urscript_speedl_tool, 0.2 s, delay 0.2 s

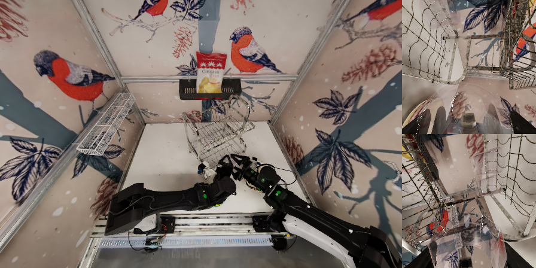R 155 584 303, -66 14 74, -8 97 -25, 72. L 115 572 284, 32 22 92, 12 -97 19, 90. Camera 797, -1 77 64, 100 1 0

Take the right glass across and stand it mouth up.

speedl(in_tool([-0.006, -0.002, 0.000, 0.01, -0.03, -0.01]), a=5) # right
rq_move(166) # right
speedl(in_tool([0.005, -0.004, 0.014, 0.01, -0.01, 0.01]), a=5) # left
rq_move(114) # left
